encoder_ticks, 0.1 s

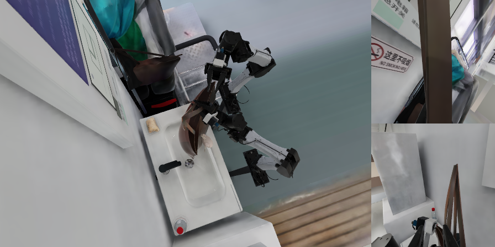R joints -2 67 109 -34 -56 11, 228 -96 608, 57 82 9, 82 -56 -7, 25. L joints -53 77 66 31 -10 -32, 288 -105 479, 70 -64 33, -69 -47 54, 15. Camera 431 208 1438, -8 -24 -97, -95 31 0
2026,2812,3292,1666,1406,2175,25,1444,2926,2797,2400,1936,1684,15

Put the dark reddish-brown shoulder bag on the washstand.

1890,2817,3242,1611,1350,2170,31,1458,2886,2794,2413,1930,1693,0
